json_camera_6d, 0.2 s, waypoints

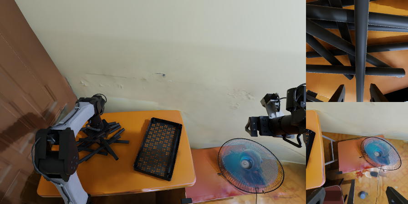R 408 101 607, 3 24 97, 100 4 -5, 92. L -260 186 815, 1 72 69, 76 -45 46, 37. Camera 819, 0 -69 -73
{"right": {"position": [0.408, 0.101, 0.607], "rotation": [0.053, -0.969, 0.241, 0.998, 0.044, -0.045], "gripper": 0.092}, "left": {"position": [-0.260, 0.186, 0.815], "rotation": [-0.646, -0.525, 0.554, 0.763, -0.450, 0.463], "gripper": 0.037}}

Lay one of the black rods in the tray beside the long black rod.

{"right": {"position": [0.408, 0.101, 0.606], "rotation": [0.054, -0.969, 0.240, 0.998, 0.044, -0.045], "gripper": 0.092}, "left": {"position": [-0.261, 0.189, 0.829], "rotation": [-0.646, -0.546, 0.534, 0.763, -0.462, 0.451], "gripper": 0.038}}
